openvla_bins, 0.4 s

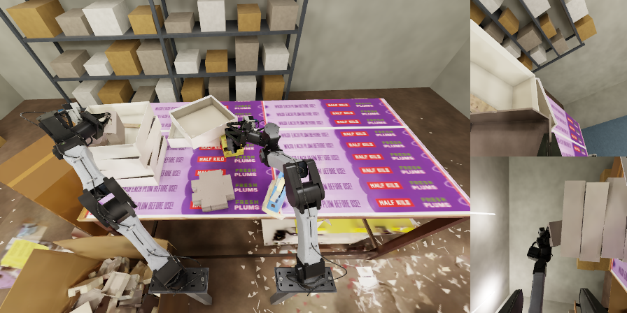R -28 -116 841, -95 -30 7, -13 60 79, 49. L -508 -164 786, 34 -65 68, 49 -49 -72, 1. Camera 860, -2 -65 -76

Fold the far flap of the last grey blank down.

128 128 128 128 128 128 139 143 123 128 122 119 136 0
